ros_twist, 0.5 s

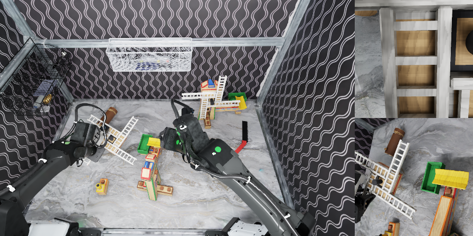R 281 -66 317, 61 52 -60, 11 -81 -58, 57. L 333 262 139, 51 9 -86, -41 -85 -33, 31. Camera -101 -108 914, 62 1 -79, 1 -100 -1

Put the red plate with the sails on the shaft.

right_twist: {linear: {x: 0.063, y: 0.029, z: 0.025}, angular: {x: 0.03, y: 0.04, z: -0.41}}
right_gripper: {position: 0.058}
left_twist: {linear: {x: 0.023, y: -0.102, z: 0.056}, angular: {x: 0.11, y: -0.36, z: -0.22}}
left_gripper: {position: 0.000}
